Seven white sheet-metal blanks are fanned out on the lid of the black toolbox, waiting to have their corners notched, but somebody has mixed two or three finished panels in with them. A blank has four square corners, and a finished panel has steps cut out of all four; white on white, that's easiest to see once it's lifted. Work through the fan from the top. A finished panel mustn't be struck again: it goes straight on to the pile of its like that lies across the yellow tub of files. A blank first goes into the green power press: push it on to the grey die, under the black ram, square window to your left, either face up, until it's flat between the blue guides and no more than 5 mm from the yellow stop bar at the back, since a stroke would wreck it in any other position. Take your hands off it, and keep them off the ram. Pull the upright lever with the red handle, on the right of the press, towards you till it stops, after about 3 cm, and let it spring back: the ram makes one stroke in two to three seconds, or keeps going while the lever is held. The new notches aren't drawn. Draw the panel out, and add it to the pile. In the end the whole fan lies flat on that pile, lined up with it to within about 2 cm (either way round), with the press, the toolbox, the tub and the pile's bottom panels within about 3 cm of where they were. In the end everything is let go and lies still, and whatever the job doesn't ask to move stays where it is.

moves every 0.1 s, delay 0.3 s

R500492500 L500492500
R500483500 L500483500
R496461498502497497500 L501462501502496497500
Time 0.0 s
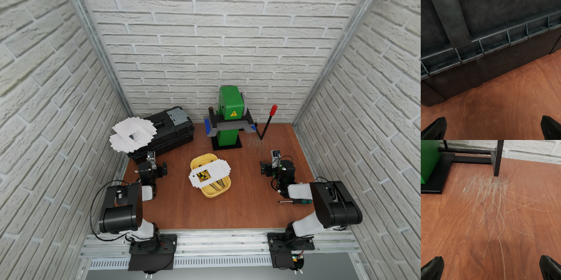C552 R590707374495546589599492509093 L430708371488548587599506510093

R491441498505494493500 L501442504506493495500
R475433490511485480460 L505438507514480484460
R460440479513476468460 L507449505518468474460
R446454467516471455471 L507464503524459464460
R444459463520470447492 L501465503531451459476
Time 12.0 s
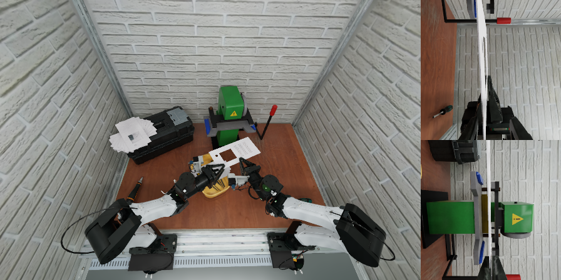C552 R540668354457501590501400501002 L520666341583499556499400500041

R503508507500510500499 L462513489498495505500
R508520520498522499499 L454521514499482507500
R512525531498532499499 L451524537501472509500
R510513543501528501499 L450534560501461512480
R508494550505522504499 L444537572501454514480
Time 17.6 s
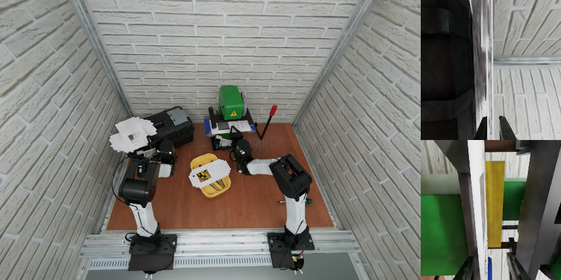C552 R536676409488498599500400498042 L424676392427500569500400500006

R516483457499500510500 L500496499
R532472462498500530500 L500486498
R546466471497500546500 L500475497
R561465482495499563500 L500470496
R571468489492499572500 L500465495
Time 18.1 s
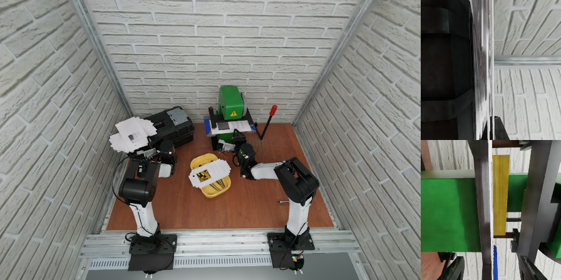C552 R540677401487502599504400502053 L424676392427500569500400500002

R569473491490496577500 L500471496
R562478490489493579500 L499480496
R552483499489491571489 L499487497
R545487508489491563489 L500488497
R533490524490491548493 L500487497
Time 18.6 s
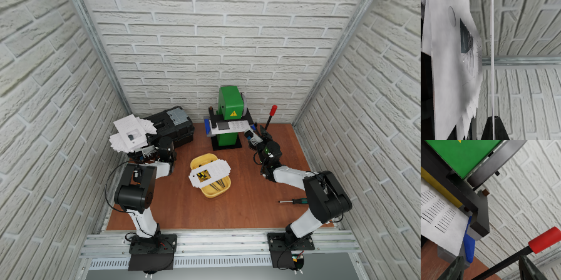C552 R568661397492496600572430503053 L424670391427501569500400502002

R525485536493492536500 L500486497503500500499
R514491534495493524500 L500486497503500500499
R508502526493494516500 L500489498
R501509512493495510500 L500494499
R498506505495497506500
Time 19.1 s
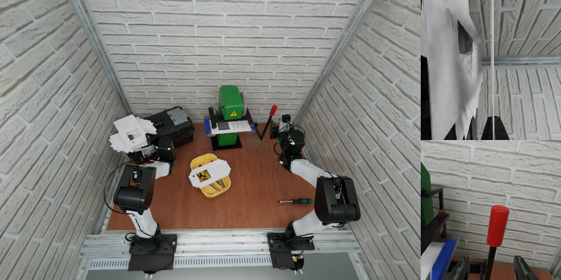C552 R589651405491495599599488509042 L424669391427502569500400502002

R497505500497498503500
R498505500498499502500
R498503500
R499504500
R499503500
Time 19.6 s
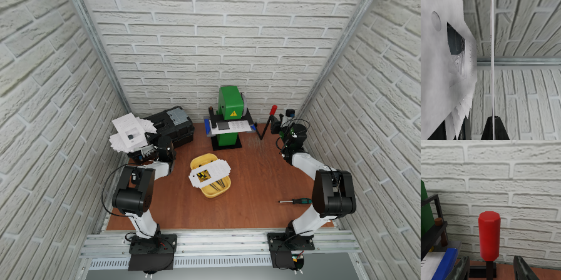C552 R590651410487498599599499513042 L424667390427501569499400500002

R499503500
R499502500
hold
hold
hold
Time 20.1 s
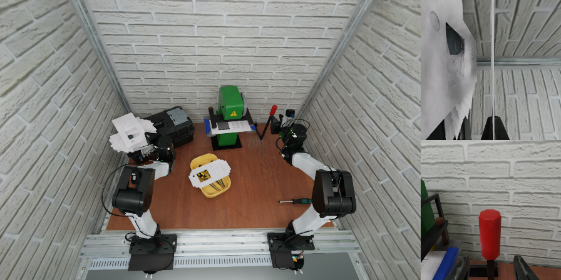C552 R590652410487499599599500513042 L424667390427500569500400500002

hold
R499500504
R497500508
R495499518
R494497526
R493497524501501500500
R494498518
R498498509500501500460
R501496504500501500460
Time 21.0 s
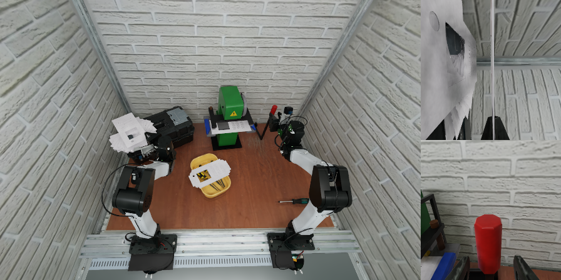C552 R590653416486500599599500514042 L424667391427500569500400500002

R502498499501501500477
R502499496502501500477
R503504488504501500477
R503510481505501500490
R503514474506501501490
R502517472506500501490
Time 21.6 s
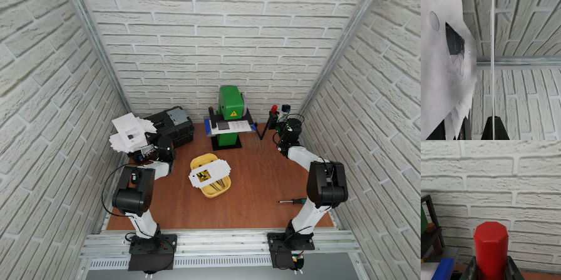C552 R589653419487500599599501513024 L424667391427500569500400500002

R502515475504500500490
R502514478
R501510484499500500514
R501508488498500500513
R501507490497500500511
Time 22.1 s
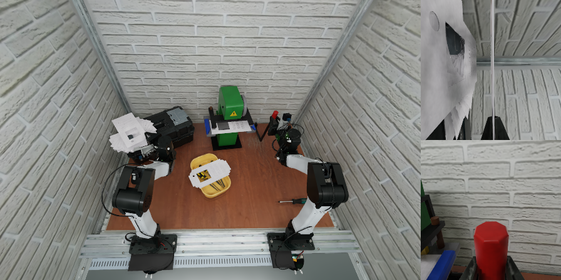C552 R590657413488490599599500512024 L424667391427500569500400500002

R500498492
R501493493
R501493493
R501493494
R500494496
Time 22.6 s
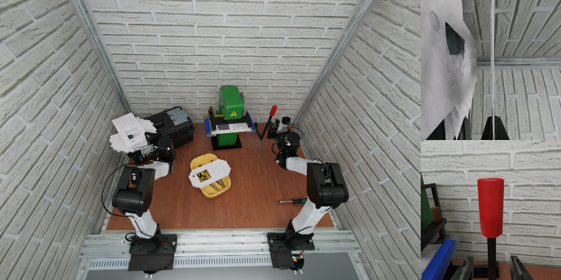C552 R590661411488493599599501512035 L424667391427500569500400500002

R500498498
R501500499
hold
hold
hold
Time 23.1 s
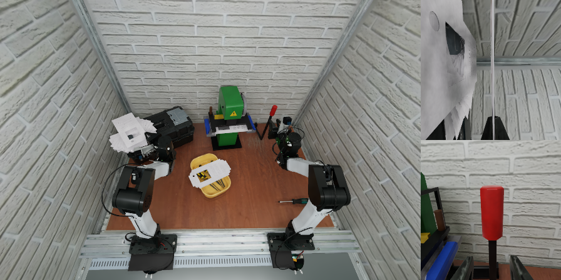C552 R590659409488491599599501512035 L424667391427500569500400500002

hold
hold
hold
R495501493500500496510
R491502486499500493510
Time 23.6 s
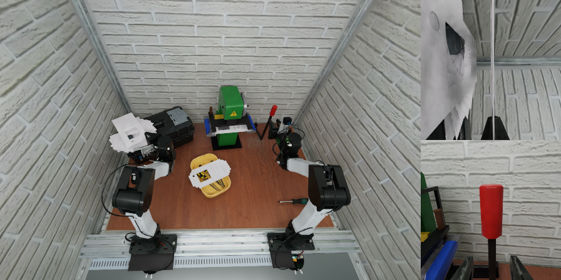C552 R590660409488492599599501512035 L424667391427500569500400500002

R478506471498501482506
R467507460497502472500
R449518460499502456500
R442526466502504445500
R439539479505506433500
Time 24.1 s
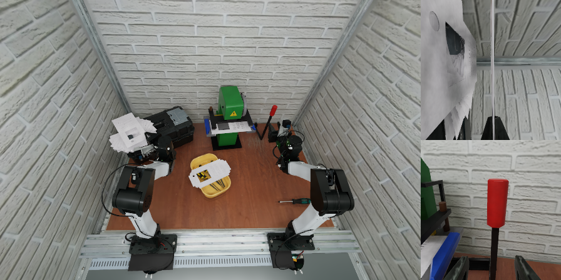C552 R587661403487494599599493513044 L424667391427500569500400500002

R438545485508508426500
R437536495512509423500
R436529500513509422500
R446512512513509434500
R455496523514508445500
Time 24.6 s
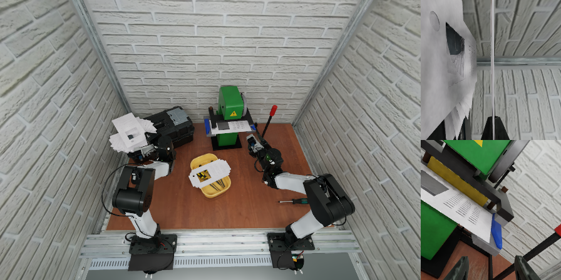C552 R559672389480501598571431515044 L424667391427500569500400501002

R475490528511508464500
R487496526507506477500
R495504516503505486500
R496508510500503491500
R497510506499502494500
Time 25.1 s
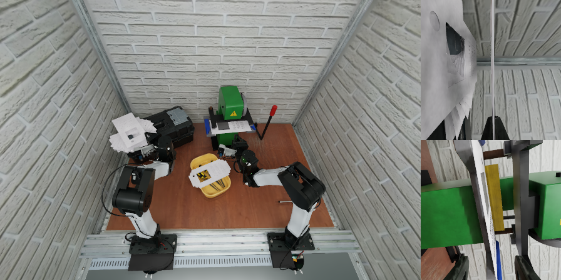C552 R538676394484500599510401501044 L424667391427500569500400501002

R497508506499502497500
R497507506
R496507505
R498507504
R498506502
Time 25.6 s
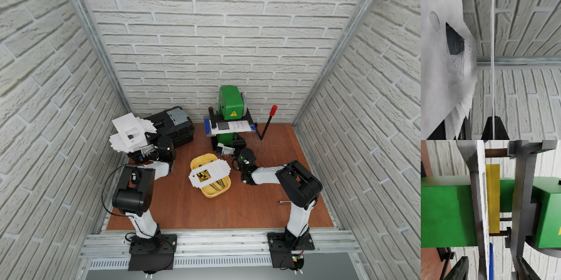C552 R538676396486499599503400499044 L424667391427500569500400501002

R499503501
hold
R498499499
hold
hold
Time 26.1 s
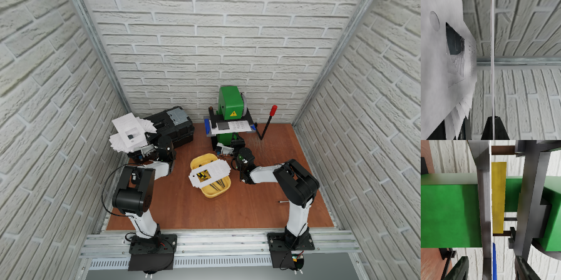C552 R538678397488500599501400500044 L424667391427500569500400501002

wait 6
R499500503
R499500507
R498500515
R497500522
R499501521
R501503518
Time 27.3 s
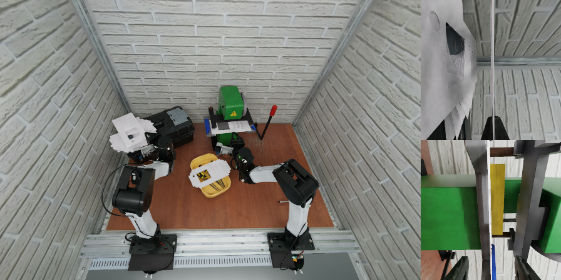C552 R537678398488500599501400500044 L424667391427500569500400501002

R504505511499499499460
R503505507499499499460
R502505504499499499475
R503502503
R503498502
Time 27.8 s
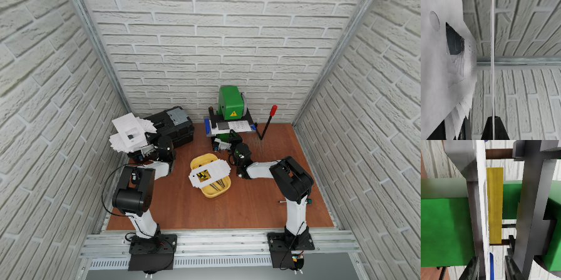C552 R535677404488499599502400499013 L424667391427500569500400501002

R503496500
R504492487
R506488474
R510488449
R513488430
R507492421498500500499
R501495422497498500499
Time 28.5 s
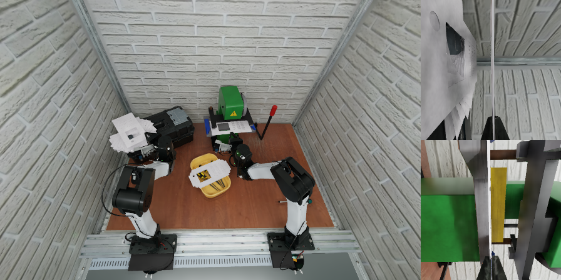C552 R535678400486500599500400500002 L424667391427500569500400501002

R485505431492494499499
R474514438487491498499
R463521444483489497499
R460526445481487496499
R463527448481488495499
